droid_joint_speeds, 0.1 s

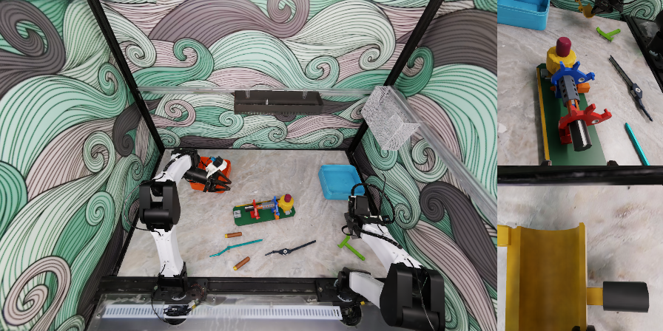R joints -8 66 31 -28 24 72, 235 -410 68, 35 -47 -81, -94 -15 -32, 5. L joints -1 116 95 -84 68 92, 345 139 194, -12 -92 -37, -97 4 22, 35. Camera -135 54 887, 65 0 -76, 1 -100 1

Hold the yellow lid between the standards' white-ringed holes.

[0.53, -0.33, -0.04, -0.12, 0.04, -0.09, 1.00, -0.19, 0.01, 0.05, 0.04, -0.08, -0.66, 0.64]
